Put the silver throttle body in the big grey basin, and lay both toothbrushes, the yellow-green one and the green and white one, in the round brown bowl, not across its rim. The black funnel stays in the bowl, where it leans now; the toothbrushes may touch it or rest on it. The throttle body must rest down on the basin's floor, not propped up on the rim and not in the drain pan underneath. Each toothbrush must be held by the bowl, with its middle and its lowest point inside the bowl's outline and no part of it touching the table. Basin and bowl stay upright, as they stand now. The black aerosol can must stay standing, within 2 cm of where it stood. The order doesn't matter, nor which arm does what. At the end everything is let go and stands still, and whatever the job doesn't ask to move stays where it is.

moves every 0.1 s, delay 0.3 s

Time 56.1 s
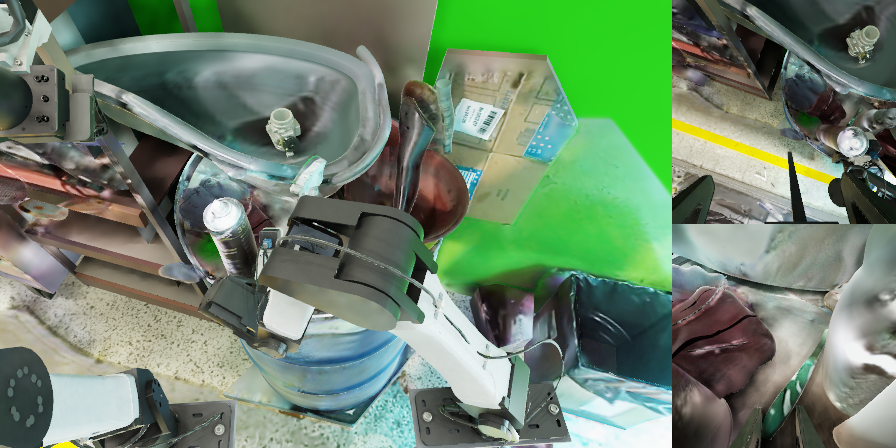C557 R470677346499547588600499502024 L418589341497587549600501505092

R499498501
R499502501
R499505500
R498506500
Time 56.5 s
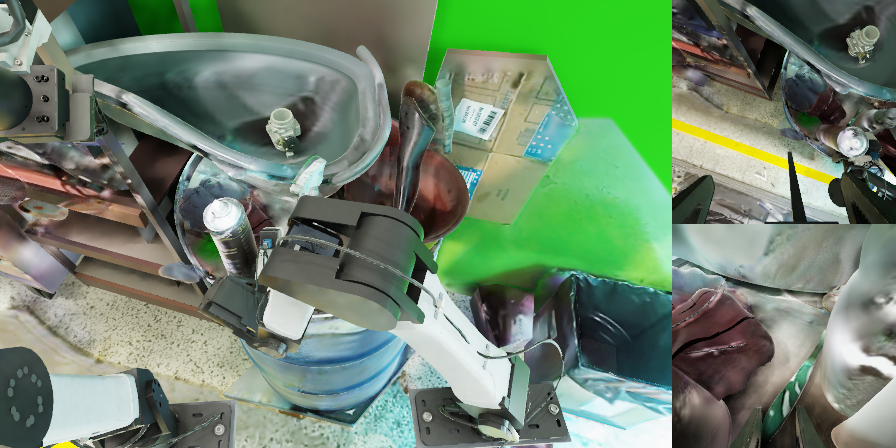C557 R470676346499547588600499501024 L418589341497587549600501505092

R500508500
R500510500
R501511500
R501511499
R502511499
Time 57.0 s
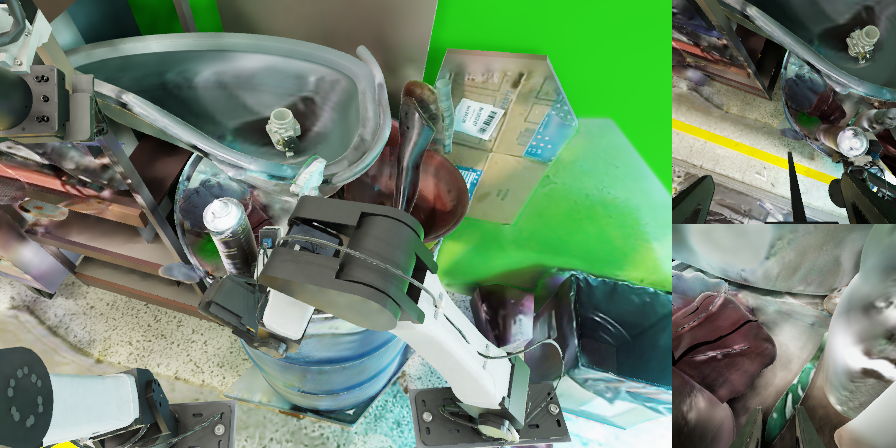C557 R469676347499546589600501501024 L418589341497587549600501505092

R502512499
R502512499
R502512499
R502511499
R501508499
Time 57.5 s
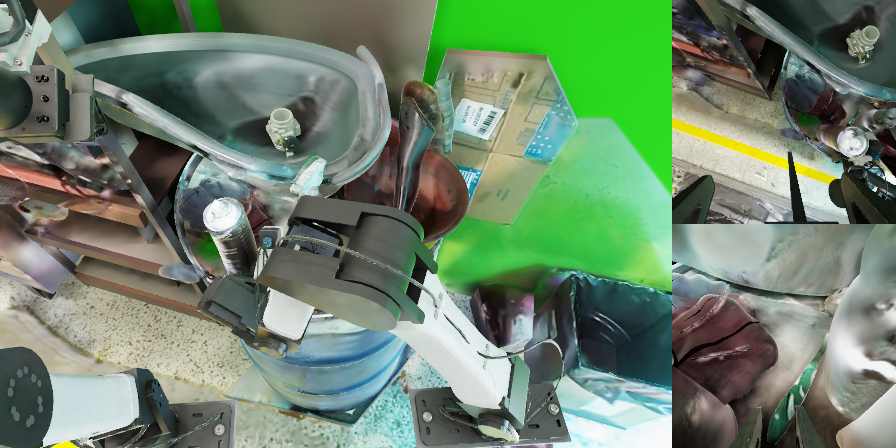C557 R469676347498546589600502501024 L418589341497587549600501505092

R500506499
R500505499
R501505498
R501505498
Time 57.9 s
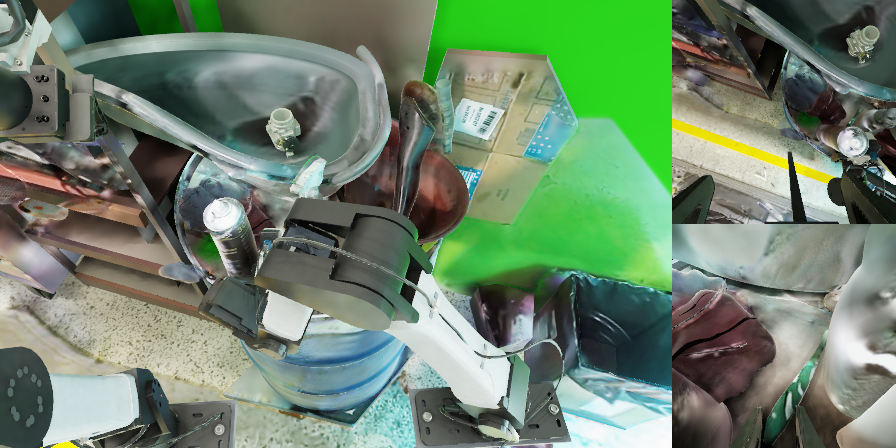C557 R469677347499545589600501500024 L418589341497587549600501505092

R500505498
R501505498
R501505499
R501504499498500500494
R500503498498499500494
R500503498498499500492
R499503498498499500494
R499503498
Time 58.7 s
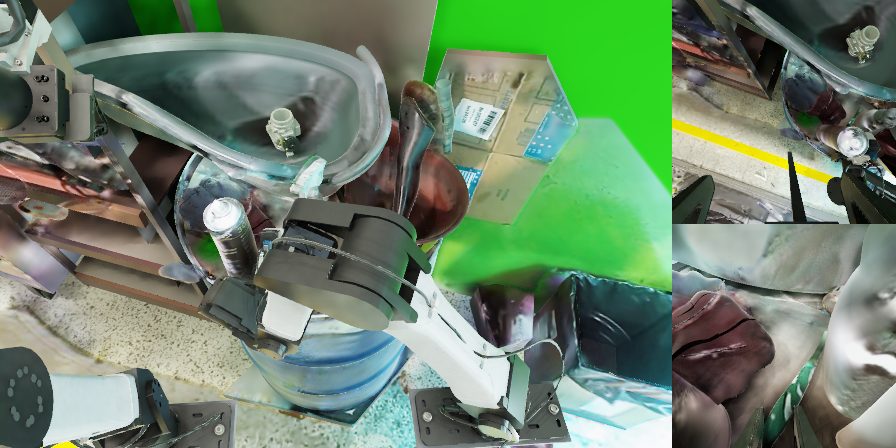C557 R470677347500545589600500500020 L418589341497587549600501505092

R499502499
R499502499
R499502499
R499502498498499500493
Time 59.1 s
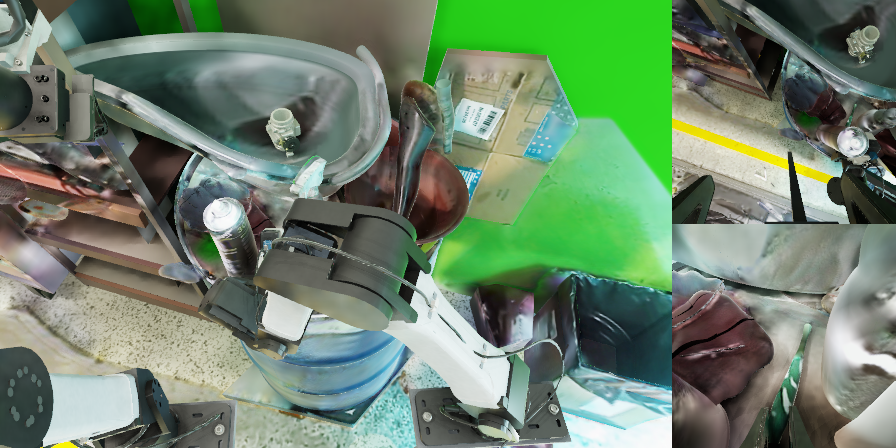C557 R470677347500545590600500500015 L418589341497587549600501505092

R499502498498499500493
R499502499498499501494
R499502499498499501494
R499503498498499500494
R499503498
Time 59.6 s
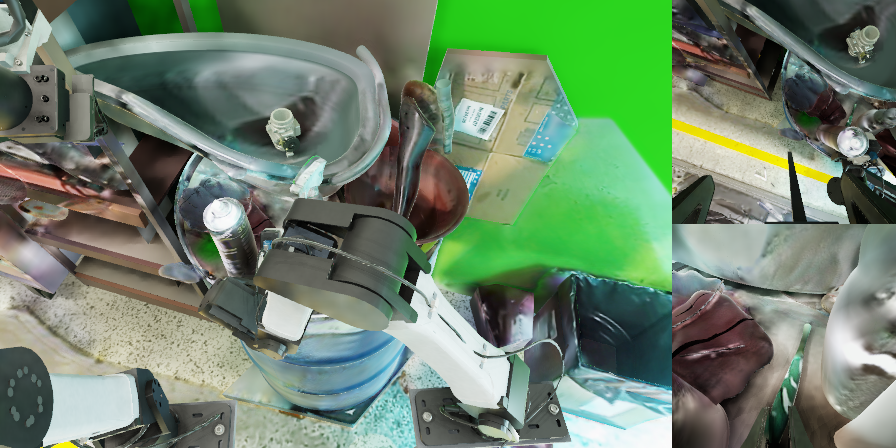C557 R470677347501545590600500500014 L418589341497587549600501505092

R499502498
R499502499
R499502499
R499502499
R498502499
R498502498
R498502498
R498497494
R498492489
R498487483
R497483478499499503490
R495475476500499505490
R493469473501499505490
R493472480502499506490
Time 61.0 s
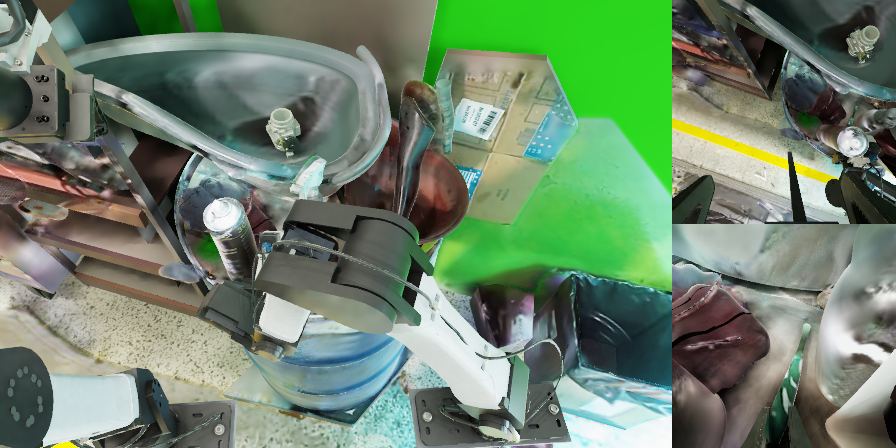C557 R471677345503546589600496499014 L418589341497587549600501505092

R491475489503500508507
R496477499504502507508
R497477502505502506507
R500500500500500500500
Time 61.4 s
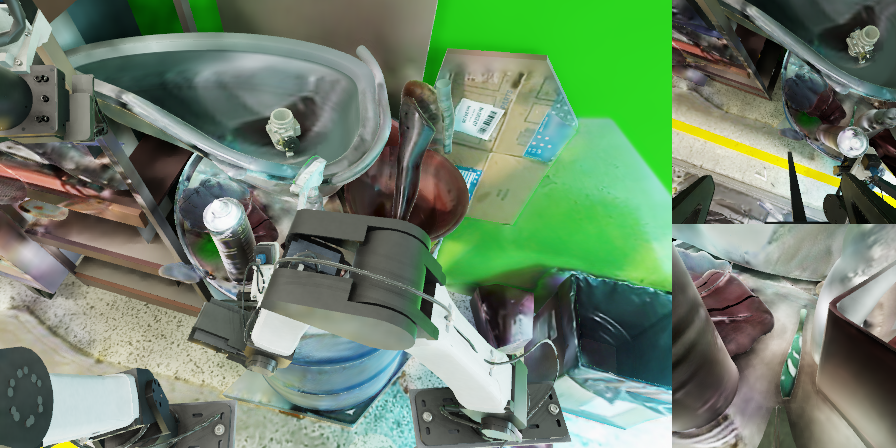C557 R470675337501550587600494502001 L418589341497587549600501505092

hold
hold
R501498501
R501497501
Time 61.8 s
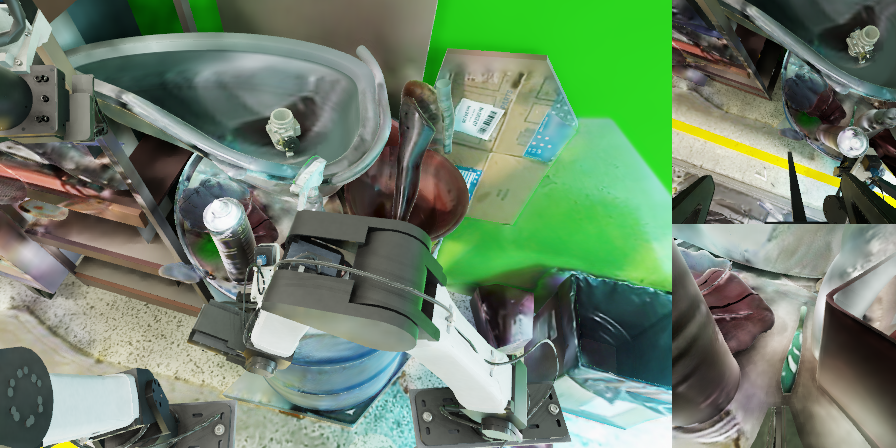C557 R470675336501551586600495502006 L418589341497587549600501505092

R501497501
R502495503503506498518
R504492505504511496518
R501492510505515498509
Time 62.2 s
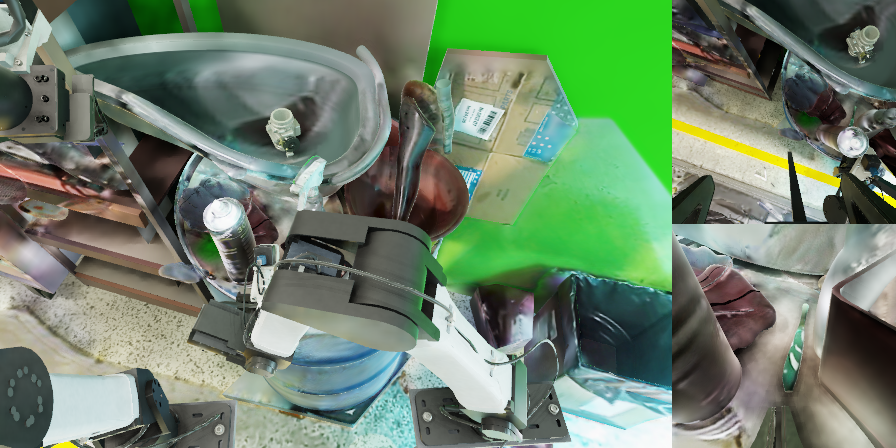C557 R470676336501552586600495502006 L418589341497587549600501505092

R499493515507517501500
R499496519507513505500
R499498521506508507500
R503499517504505504500
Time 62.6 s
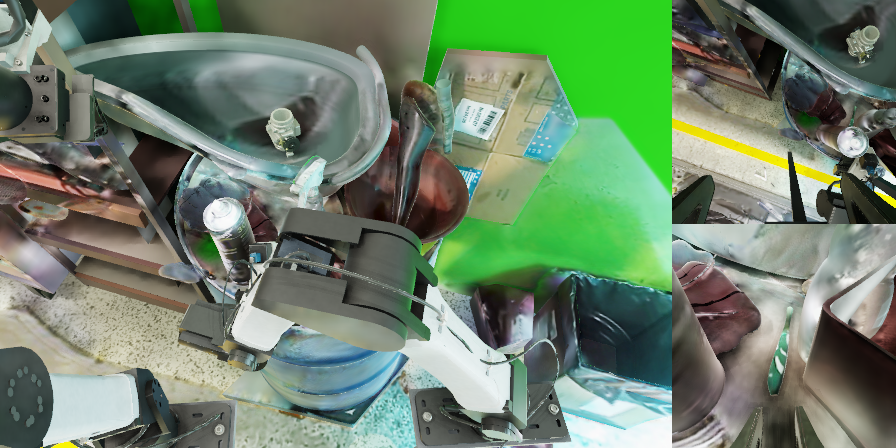C557 R472675337515550585598483493023 L418589341497587549600501505092

R503500515503503501500
R502501513503501500500
R503501513503501499500
R506502512502501497500
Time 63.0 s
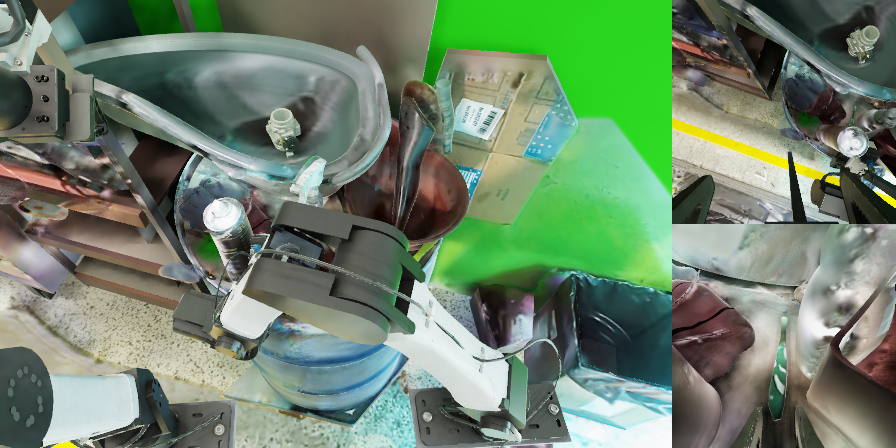C557 R472675341519549585598488485023 L418589341497587549600501505092

R508504511502500496500
R507504510501500496500
R509505509501500495500
R509506508501501495500
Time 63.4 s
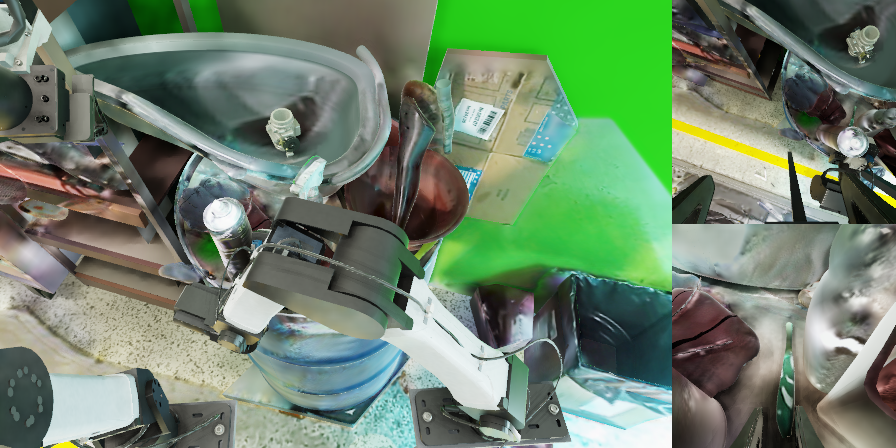C557 R471675344518548586598492484023 L418589341497587549600501505092

R509505506501501496500
R508504505501501496500
R506501504501501497500
R507501504501501497500
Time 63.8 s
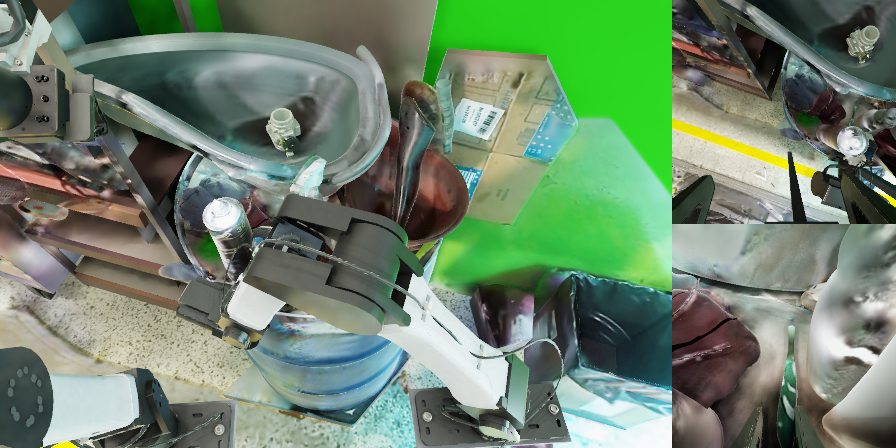C557 R471676346518548586598491485023 L418589341497587549600501505092

R507501504
R507501504
R506501503
R504501501
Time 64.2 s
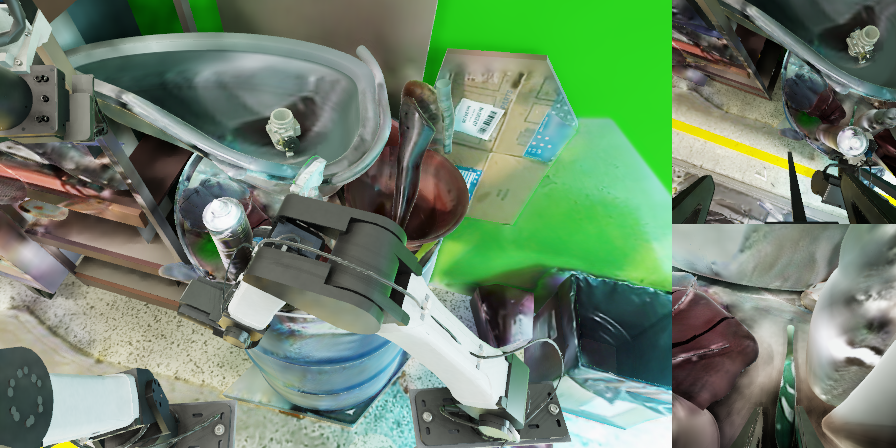C557 R471676346518548586598490485023 L418589341497587549600501505092

R502500500
hold
hold
hold
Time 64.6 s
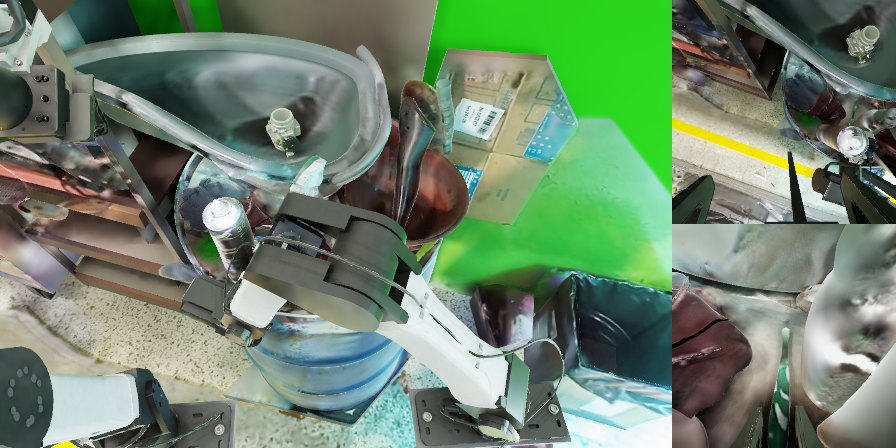C557 R473677347520547586598488484023 L418589341497587549600501505092

hold
R500502500
R500503500
R500503500
R500503499
R500503499499500500493
R500503499499500500493
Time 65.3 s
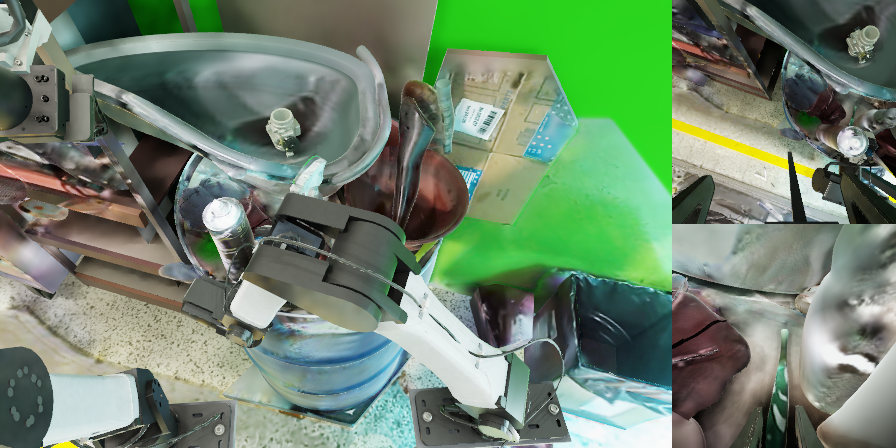C557 R473677347520546587598488483023 L418589341497587549600501505092

R500503499
R499502499
R499502499
R499502499
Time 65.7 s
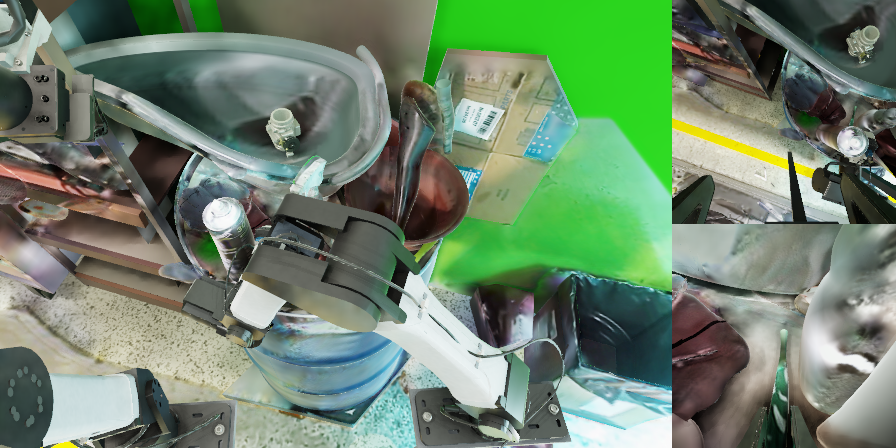C557 R473677347520545587598488483018 L418589341497587549600501505092

R499502499499500501483
R499502499499500501483
R499502500499499501488
R499502500499499501488
R499502499499499500488
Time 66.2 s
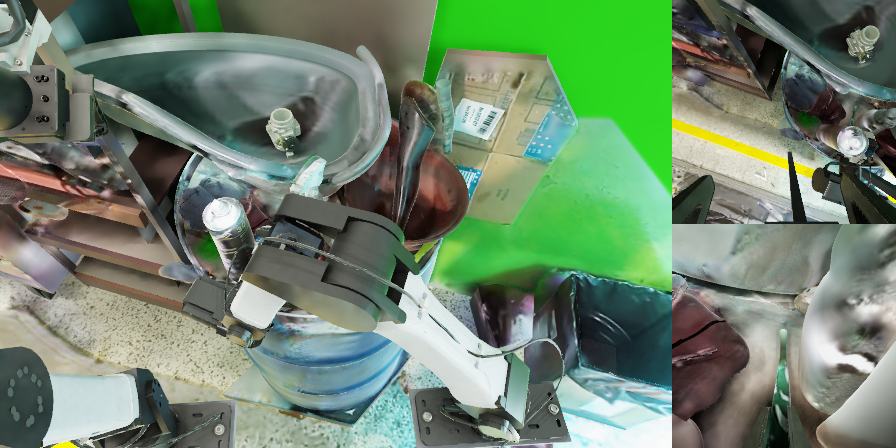C557 R473677347520545587598488483013 L418589341497587549600501505092

R500502499
hold
hold
hold
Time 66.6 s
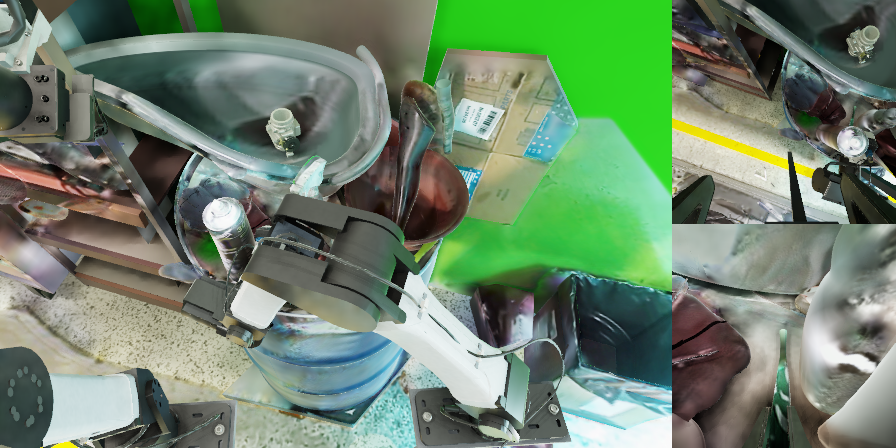C557 R473677347520545587598489483013 L418589341497587549600501505092

R500502499
hold
hold
hold
R500499499
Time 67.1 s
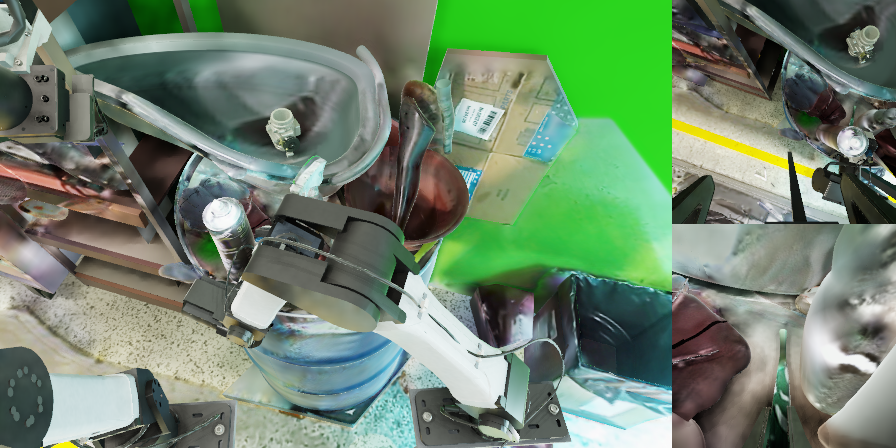C557 R473677347520545587598488484013 L418589341497587549600501505092

R500497499
R500495499
R500493499
R500491499
R499489499
R499487499
R499485499
R497483498
R496481497500500503490
R494481498500500504490
R493482500501501505490
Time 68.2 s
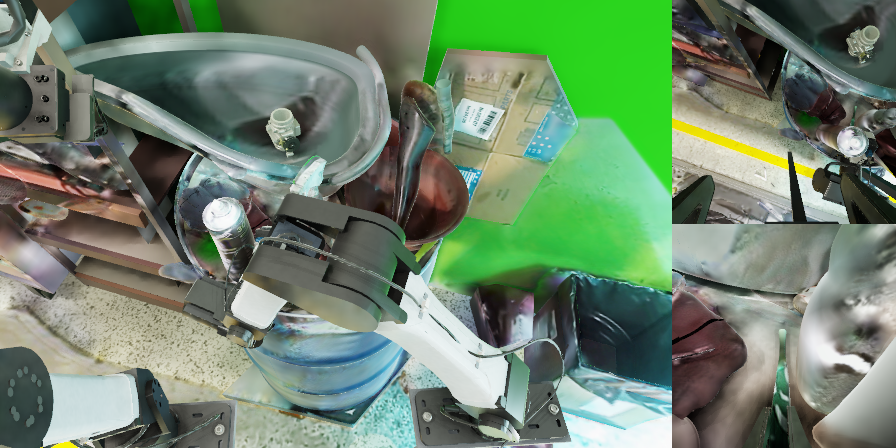C557 R474677347521546587598486484013 L418589341497587549600501505092

R493482501502501506490
R492482502503501507490
R492483502503501507490
R492483502503501506490
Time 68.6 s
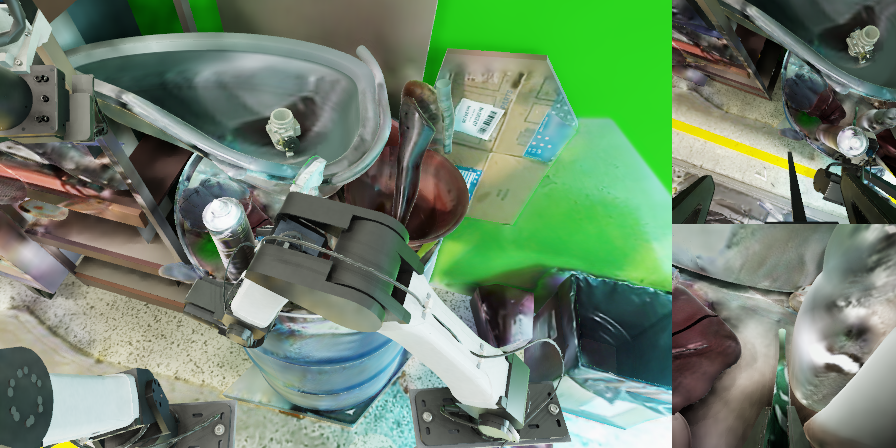C557 R475676346522547585597483484013 L418589341497587549600501505092

R493483502503501505490
R494484503504501504490
R495487503504500503490
R496491503503500501490
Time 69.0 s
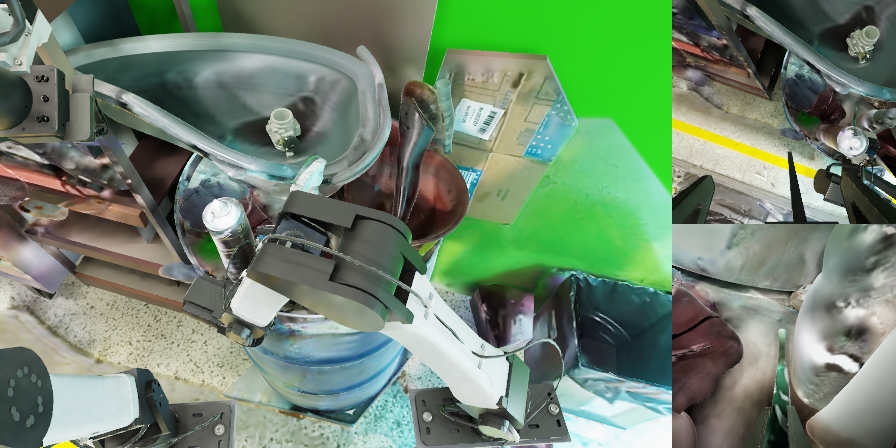C557 R475676346521549585598485484013 L418589341497587549600501505092

R498494502
R499496502
R498496501
R498497501
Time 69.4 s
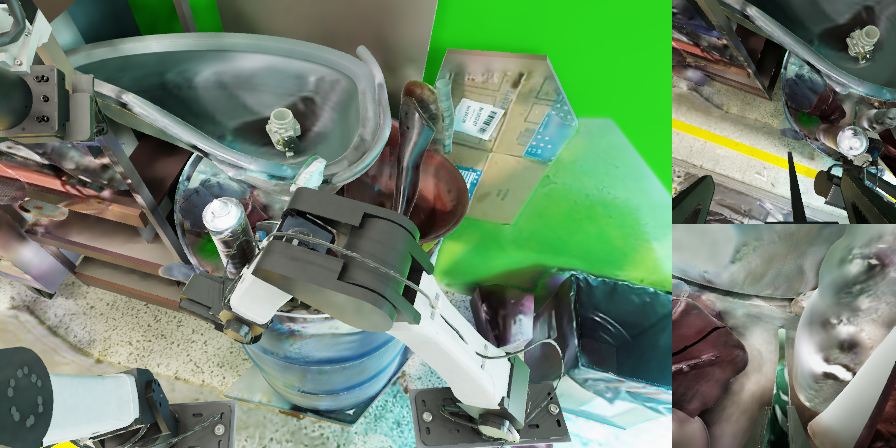C557 R474673346520548585598488484013 L418589341497587549600501505092

R498498501
hold
hold
hold
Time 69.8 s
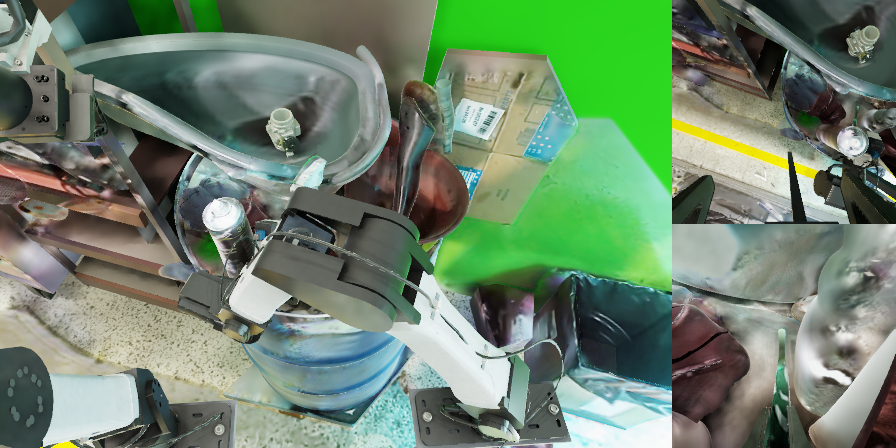C557 R473672347520547586598488483013 L418589341497587549600501505092

R499498497500499501490
R498496495501498501490
R497492492501497503490
R498489491502496503490
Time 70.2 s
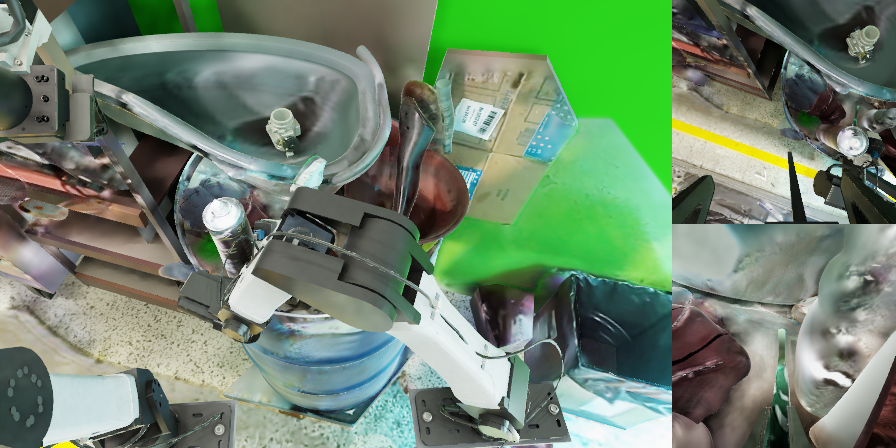C557 R473672347520546586598488483013 L418589341497587549600501505092

R501487488502495503490
R502488486502494502490
R503486483502493502490
R502484482502493503490
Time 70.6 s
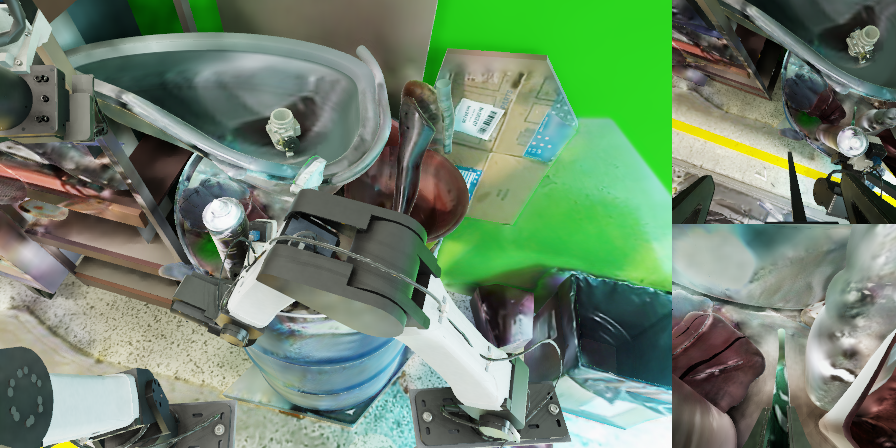C557 R470668345515545588599494487013 L418589341497587549600501505092

R503481481503493503490
R503480481504493504490
R507479484505493505490
R509478487507493505490
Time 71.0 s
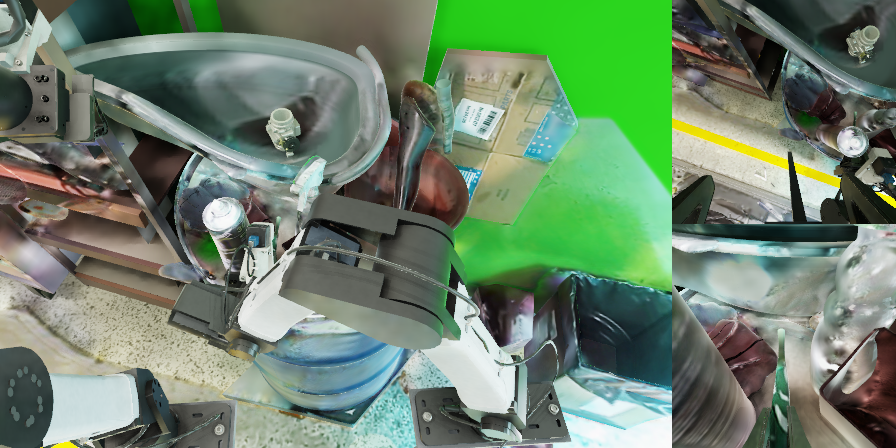C557 R468661340505543590600501494013 L418589341497587549600501505092

R514475487507493504490
R516474484506492502490
R519474478503490502490
R521476473500489503490
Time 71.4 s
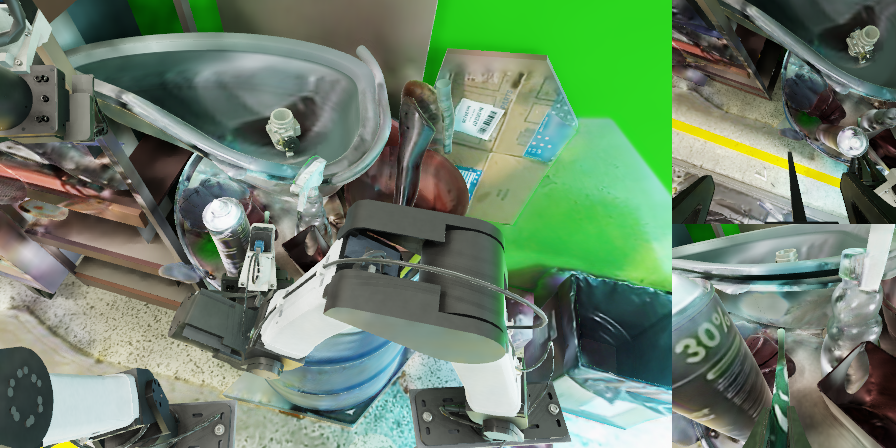C557 R466651335492535593599515503013 L418589341497587549600501505092

R524483470495489503490
R526489469490490502490
R519499476489492503490
R522502481485494506490
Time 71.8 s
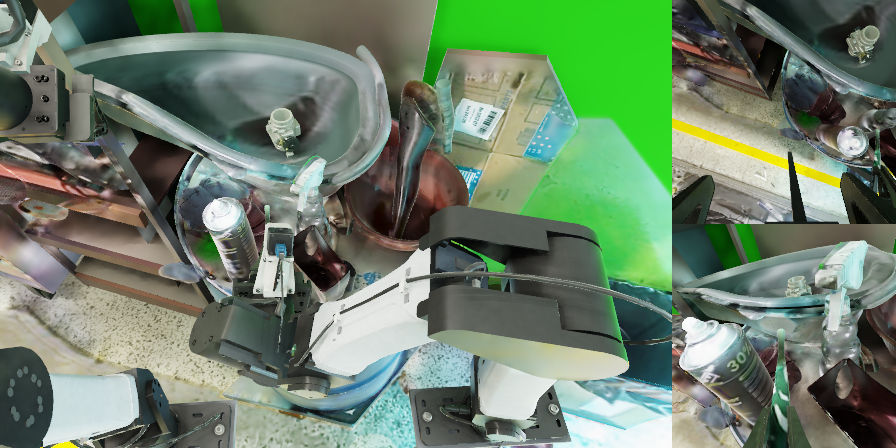C557 R471639328480530593597522513013 L418589341497587549600501505092

R530507484481495503490
R523509488483496504490
R522508496482499505490
R529513503479501499490
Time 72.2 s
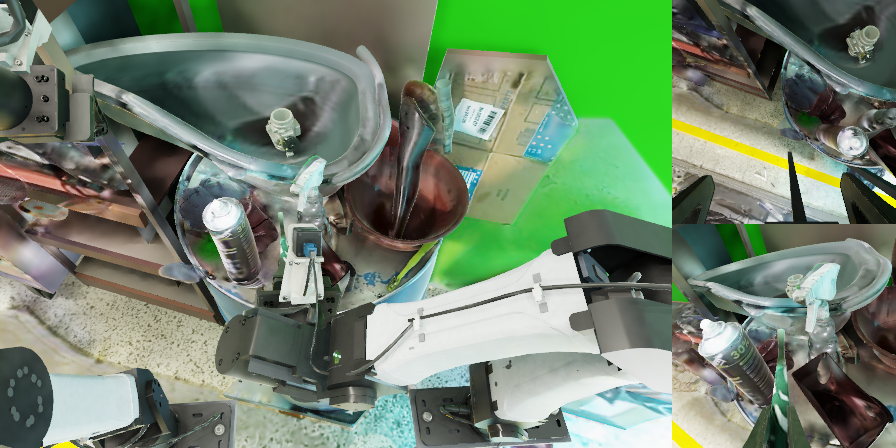C557 R480632321474538589596522518013 L418589341497587549600501505092

R525512505482501500490
R520506510482502503490
R521506515481502500490
R519505515483502499490
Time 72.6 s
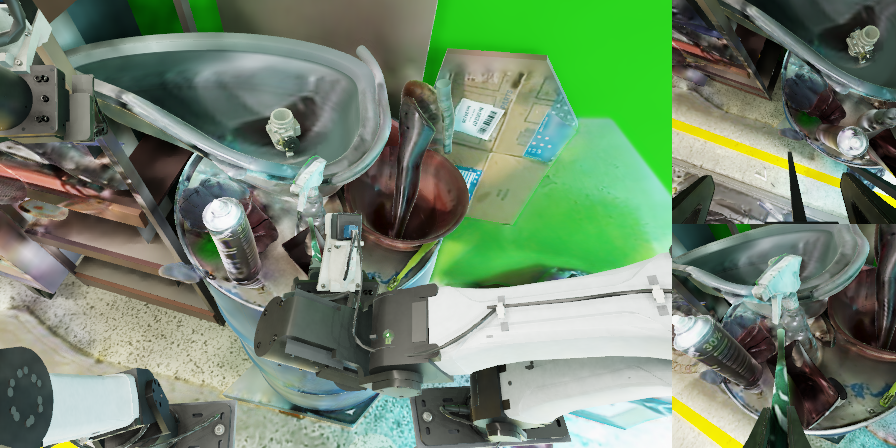C557 R491631320475551582596526514013 L418589341497587549600501505092

R516503516483500500490
R518505519482499499490
R516506518483499498490
R513506519484497499490
